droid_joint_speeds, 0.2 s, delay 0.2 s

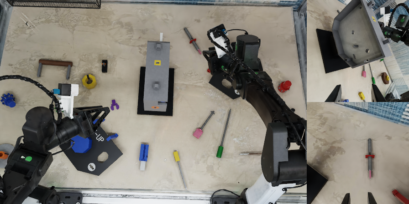R joints 5 107 68 -2 -23 -13, 491 -188 119, 65 45 -61, 52 -85 -8, 23. L joints -16 49 26 -2 34 -38, 256 135 201, 57 -74 -34, -32 -59 75, 34. Camera 33 -11 1002, 30 0 -95, 3 -100 1

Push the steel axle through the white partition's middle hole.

[0.04, 0.23, 0.17, 0.05, 0.13, 0.00, 0.76, 0.00, 0.00, 0.00, 0.00, 0.00, 0.00, 0.64]
